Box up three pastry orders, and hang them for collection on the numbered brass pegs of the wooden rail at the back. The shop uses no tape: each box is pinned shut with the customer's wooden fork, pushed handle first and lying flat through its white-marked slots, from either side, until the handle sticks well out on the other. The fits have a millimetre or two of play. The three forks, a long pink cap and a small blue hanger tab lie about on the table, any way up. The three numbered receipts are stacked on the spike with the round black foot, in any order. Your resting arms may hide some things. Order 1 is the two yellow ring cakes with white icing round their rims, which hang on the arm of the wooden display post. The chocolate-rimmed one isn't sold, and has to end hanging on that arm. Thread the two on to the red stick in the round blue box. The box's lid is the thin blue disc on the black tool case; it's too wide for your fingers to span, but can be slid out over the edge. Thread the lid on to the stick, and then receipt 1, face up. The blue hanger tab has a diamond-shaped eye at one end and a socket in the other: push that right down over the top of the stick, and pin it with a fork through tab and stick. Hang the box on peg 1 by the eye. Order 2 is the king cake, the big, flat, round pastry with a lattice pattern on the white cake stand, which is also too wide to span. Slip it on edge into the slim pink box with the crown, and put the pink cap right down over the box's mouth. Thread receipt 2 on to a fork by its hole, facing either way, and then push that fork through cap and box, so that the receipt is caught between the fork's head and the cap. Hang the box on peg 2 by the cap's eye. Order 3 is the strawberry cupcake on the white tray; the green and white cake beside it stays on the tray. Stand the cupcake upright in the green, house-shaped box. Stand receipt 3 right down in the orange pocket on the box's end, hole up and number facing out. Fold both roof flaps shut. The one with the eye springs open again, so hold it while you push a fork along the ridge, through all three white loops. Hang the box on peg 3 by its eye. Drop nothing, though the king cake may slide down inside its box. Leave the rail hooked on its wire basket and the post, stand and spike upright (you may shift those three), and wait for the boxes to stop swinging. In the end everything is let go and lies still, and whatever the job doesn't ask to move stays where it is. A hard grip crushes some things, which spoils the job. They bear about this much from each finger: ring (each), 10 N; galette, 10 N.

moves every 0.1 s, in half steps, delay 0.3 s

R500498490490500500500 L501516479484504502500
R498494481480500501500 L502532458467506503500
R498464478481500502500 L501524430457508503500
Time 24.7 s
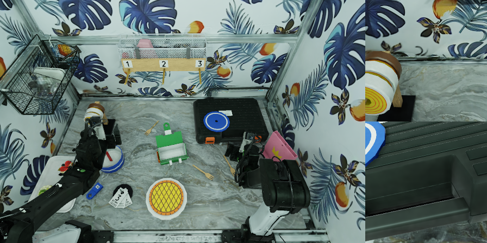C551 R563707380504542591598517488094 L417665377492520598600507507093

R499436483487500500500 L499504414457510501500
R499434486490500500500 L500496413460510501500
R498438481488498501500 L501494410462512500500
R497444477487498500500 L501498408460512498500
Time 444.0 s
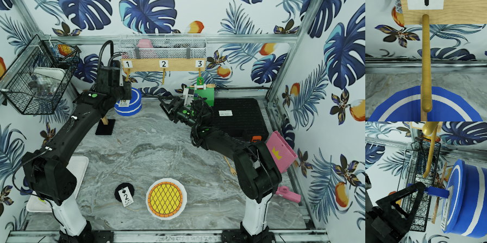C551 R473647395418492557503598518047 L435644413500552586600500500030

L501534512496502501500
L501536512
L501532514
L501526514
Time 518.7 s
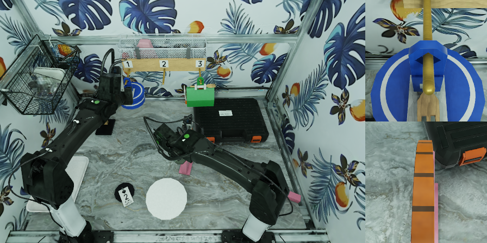C551 R500674358515576563597499477010 L435649412500551586600500500047

R498512504
R498512504
R500518503
R500514503
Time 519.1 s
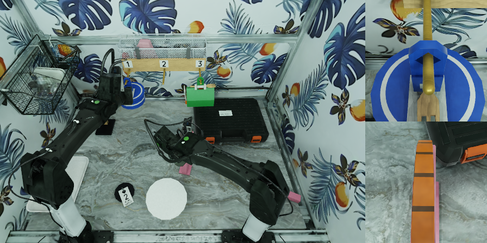C551 R500677358515576563597500477010 L435649412500551586600500500047

R500512503498500501500
R501510502497500500500
R503510500
R503508500
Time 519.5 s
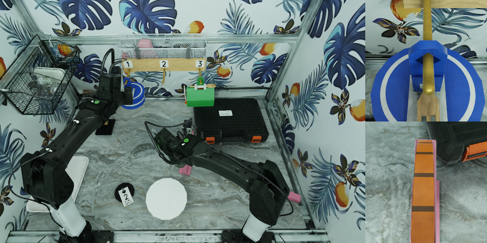C551 R500679358515576563597500477010 L435649412500551586600500500047

R503508500
R501506502
R501506502
R501504502
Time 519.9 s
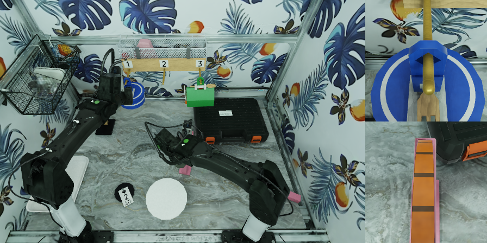C551 R500680358515576563597499477010 L435649412500551586600500500047

R501504502
R500504500
R497504500
R497504500
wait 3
R500502500500500500507
R500502500500500500507
R500502500500500500505
hold
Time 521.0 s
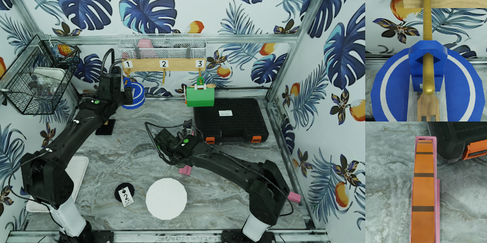C551 R500680358515577563597500477012 L435649412500551586600500500047

hold
hold
hold
hold
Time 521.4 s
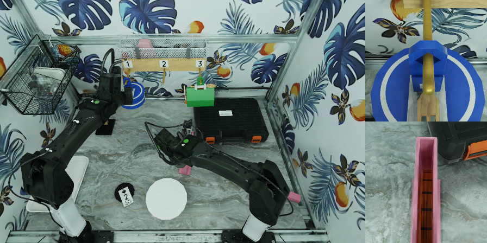C551 R500680358515576563597500477016 L435649412500551586600500500047

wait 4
R505484496498500497500
R509466493495500494500
R521458488495500497500
R530456486496500501500
R558472477494500502500
R578476469497500505500
